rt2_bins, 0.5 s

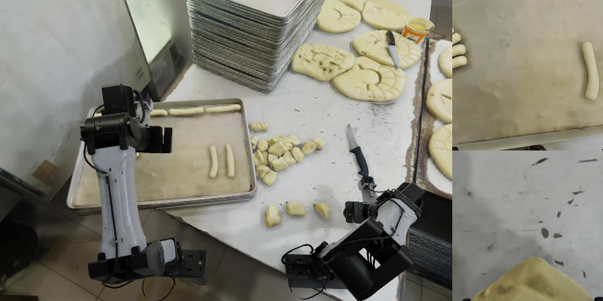R 163 -384 59, 27 -3 -96, -7 -100 1, 83. L 273 269 318, 48 -1 -88, 0 -100 1, 95. Camera -99 45 894, 52 3 -86, 3 -100 -1

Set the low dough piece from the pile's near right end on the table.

0 124 128 103 129 128 128 38 128 128 128 128 128 128 0
